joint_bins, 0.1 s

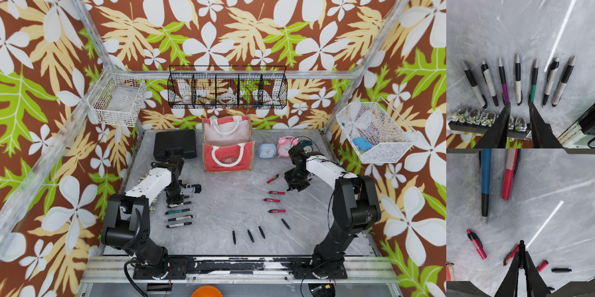R joints 7 103 71 -55 1 70, 326 -265 55, 2 -1 -100, -89 -46 -1, 9. L joints -8 92 59 -57 0 71, 262 268 64, -1 1 -100, -98 -18 1, 25. Camera -105 63 901, 62 0 -78, 0 -100 0

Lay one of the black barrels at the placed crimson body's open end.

125 133 134 128 128 130 6 128 128 128 128 128 128 67
